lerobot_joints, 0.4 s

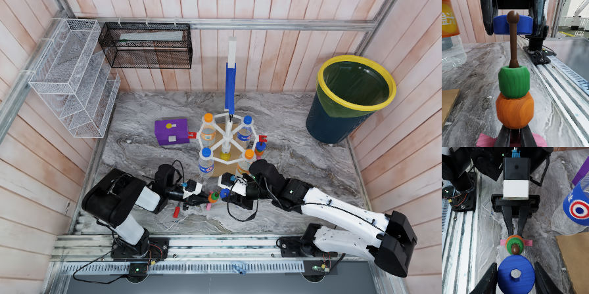R joints 54 63 41 -18 -21 -17, 143 -5 168, 13 79 -59, 99 -16 0, 35. L joints -24 95 13 51 73 29, 152 56 81, -17 -98 -14, -99 17 1, 8. Camera -130 20 947, 50 -1 -86, -1 -100 1
{"right_j1.pos": 53.8, "right_j2.pos": 63.5, "right_j3.pos": 41.3, "right_j4.pos": -18.0, "right_j5.pos": -21.4, "right_j6.pos": -17.3, "right_grip.pos": 39, "left_j1.pos": -24.2, "left_j2.pos": 95.1, "left_j3.pos": 12.9, "left_j4.pos": 51.4, "left_j5.pos": 73.1, "left_j6.pos": 28.9, "left_grip.pos": 8}

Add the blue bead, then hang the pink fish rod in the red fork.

{"right_j1.pos": 50.5, "right_j2.pos": 58.8, "right_j3.pos": 36.0, "right_j4.pos": -13.3, "right_j5.pos": -26.5, "right_j6.pos": -19.4, "right_grip.pos": 32, "left_j1.pos": -24.8, "left_j2.pos": 95.4, "left_j3.pos": 12.7, "left_j4.pos": 52.5, "left_j5.pos": 72.8, "left_j6.pos": 28.4, "left_grip.pos": 0}
